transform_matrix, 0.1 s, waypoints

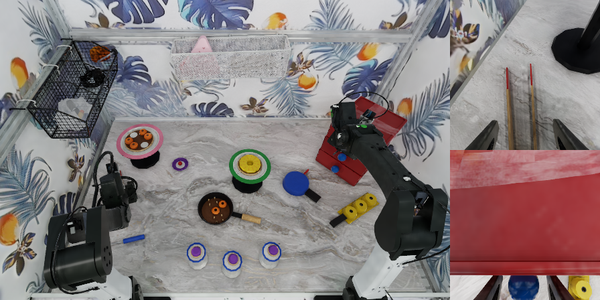R 453 -368 190, 49 -51 -71, -73 -69 -1, 49. L 372 423 49, 74 33 -59, 35 -93 -9, 60. Camera -116 58 874, 62 -1 -78, -1 -100 1
right matrix: 0.482 -0.727 0.489 0.453 -0.523 -0.687 -0.505 -0.368 0.703 -0.012 -0.711 0.190; gripper: 0.049
left matrix: 0.578 0.350 0.737 0.372 0.139 -0.932 0.334 0.423 0.804 -0.091 -0.587 0.049; gripper: 0.060

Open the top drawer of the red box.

right matrix: 0.481 -0.727 0.490 0.453 -0.523 -0.687 -0.505 -0.368 0.703 -0.013 -0.711 0.190
left matrix: 0.423 0.436 0.794 0.379 0.217 -0.900 0.379 0.435 0.880 0.012 -0.475 0.060; gripper: 0.061
